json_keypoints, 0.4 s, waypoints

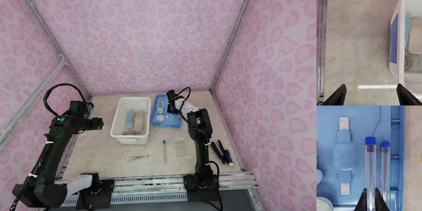R 477 -199 62, 37 -7 -93, -19 -98 0, 13. L 278 294 244, 48 0 -88, 0 -100 0, 79. Camera -136 -77 896, 63 0 -77, -4 -100 -3
{"right": {"points": [431.8, -190.6, 173.4, 479.6, -182.7, 62.4, 473.5, -215.3, 62.4]}, "left": {"points": [220.4, 293.6, 348.7, 278.4, 244.3, 243.5, 278.5, 343.3, 243.8]}}

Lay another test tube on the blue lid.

{"right": {"points": [431.2, -191.3, 149.4, 478.2, -189.5, 38.5, 474.8, -209.2, 38.5]}, "left": {"points": [220.5, 292.9, 347.6, 278.9, 244.8, 242.4, 278.8, 342.7, 243.1]}}
